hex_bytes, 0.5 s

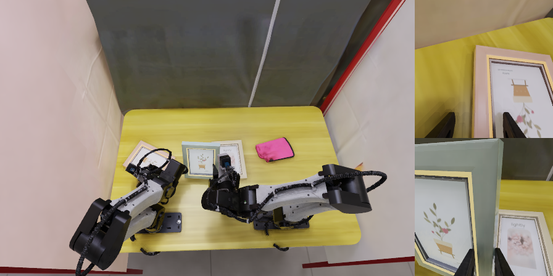R 42 821 336, -24 36 90, 97 8 23, 21. L -242 921 341, -63 59 51, 48 -22 85, 50. Camera 944, 1 88 48, 100 -1 0

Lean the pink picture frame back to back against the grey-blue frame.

7FE7FB7FA800800800FFF7F28018228068087EF755
